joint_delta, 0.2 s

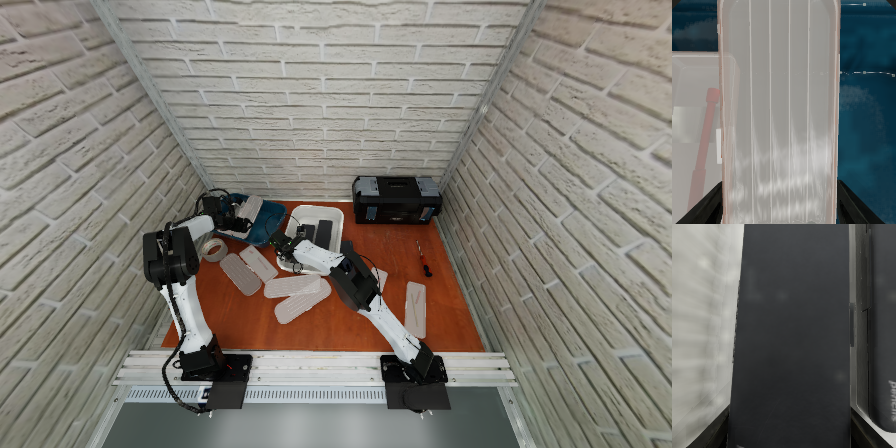R joints 51 145 121 -45 26 49, 412 89 18, 52 -3 -85, -5 -100 0, 69. L joints 14 130 95 -18 21 24, 561 378 49, 62 -21 -76, -30 -95 2, 79. Camera -47 -57 800, 63 0 -78, 0 -100 1

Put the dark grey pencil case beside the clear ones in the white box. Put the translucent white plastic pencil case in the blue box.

R499498497501500501514 L500500500500500500514
